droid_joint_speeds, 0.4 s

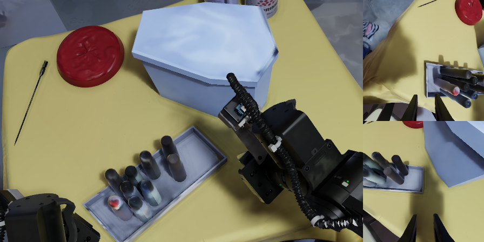R joints 32 63 39 -25 0 -1, 260 -65 131, 56 35 -75, 54 -84 1, 24. L joints -7 41 36 -51 -9 -42, 205 230 133, 57 9 -82, 52 -80 28, 24. Camera -7 0 860, 43 3 -90, -19 -97 -13

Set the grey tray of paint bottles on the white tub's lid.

[0.09, 0.11, 0.00, 0.11, 0.07, 0.05, 0.74, -0.01, -0.01, -0.08, 0.08, -0.02, -0.01, 0.74]
